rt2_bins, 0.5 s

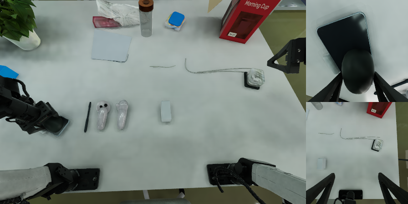R 278 -351 317, 51 -1 -86, 1 -100 2, 94. L 221 437 31, 0 -1 -100, 73 -68 0, 66. Camera 67 10 559, 40 -3 -91, -3 -100 1

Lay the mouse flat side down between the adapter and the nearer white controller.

0 128 128 128 128 128 128 0 128 128 163 129 128 128 114
